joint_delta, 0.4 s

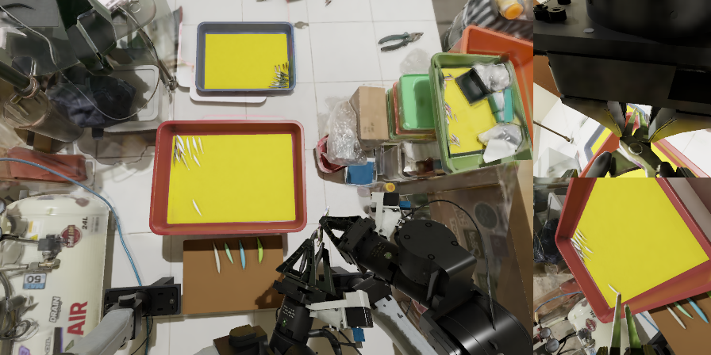R joints 24 51 64 -60 -18 77, 197 -167 457, 47 54 -70, -52 -47 -71, 22. L joints -89 98 74 4 -62 27, 153 -138 471, 89 -42 -16, -41 -59 -70, 57. Camera 218 -35 912, 17 -4 -98, -5 -100 3

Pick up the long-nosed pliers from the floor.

R500501500500500500528 L500500498502500500497
